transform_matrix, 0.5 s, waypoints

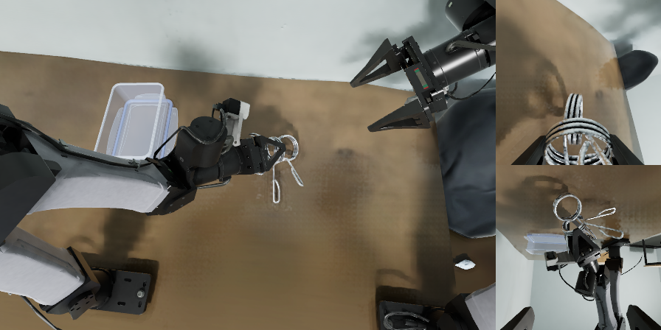R 326 -148 206, -20 76 -61, -96 -27 -1, 83. L 302 1 64, 51 -74 -45, -21 -61 76, 56. Camera 52 -1 565, 39 9 -92, 10 -99 -5
right matrix: 0.171 -0.964 -0.204 0.326 -0.588 -0.266 0.764 -0.148 -0.791 -0.011 -0.612 0.206; gripper: 0.083
left matrix: 0.834 -0.214 0.508 0.302 0.290 -0.612 -0.736 0.001 0.468 0.761 -0.449 0.064; gripper: 0.056

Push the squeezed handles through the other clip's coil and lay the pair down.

right matrix: 0.165 -0.965 -0.205 0.325 -0.588 -0.263 0.765 -0.148 -0.792 -0.005 -0.610 0.206; gripper: 0.084
left matrix: 0.835 -0.210 0.508 0.302 0.291 -0.615 -0.733 0.002 0.466 0.760 -0.452 0.055; gripper: 0.016
